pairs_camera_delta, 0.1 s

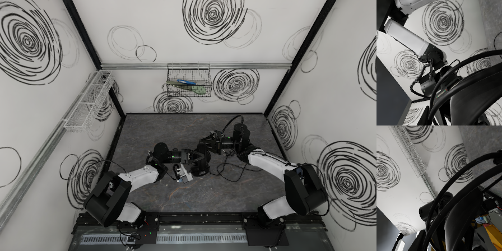R 71 88 757, -100 3 9, 7 90 43, 30. L 61 144 707, 100 -2 -8, 8 28 96, 25. Camera 899, 0 -65 -76

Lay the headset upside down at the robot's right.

R: position x=+0 y=+0 z=+0 rotation rx=+0.1 ry=+0.0 rz=+0.0 grip=-30 | L: position x=+0 y=+0 z=+0 grip=-25
